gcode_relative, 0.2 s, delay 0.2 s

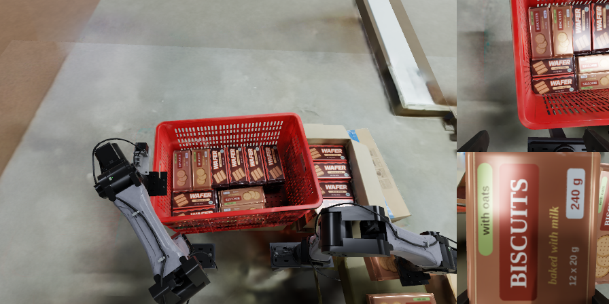R -35 -482 627, 1 -24 -97, -100 -9 1, 77. L 182 288 764, 37 0 -93, 2 -100 1, 91. Camera -104 46 1480, 48 0 -88, -1 -100 0

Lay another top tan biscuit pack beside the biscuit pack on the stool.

T1 G91 G1 X-4.0 Y-1.4 Z-22.1 A-0.2 B0.3 C-0.9 S71.6
T2 G91 G1 X0.0 Y0.0 Z0.0 A0.0 B0.0 C0.0 S92.0
